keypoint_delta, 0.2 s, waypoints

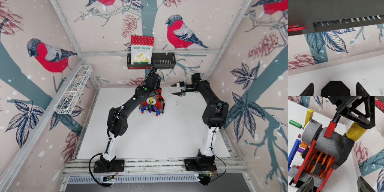R 214 652 606, -94 30 17, 2 -44 90, 59. L 71 596 669, 22 36 91, 97 1 -23, 56. Camera 897, -2 77 64, 100 2 0

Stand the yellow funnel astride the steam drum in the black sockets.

R500500500500502496500498504 L500502497503507496494506498
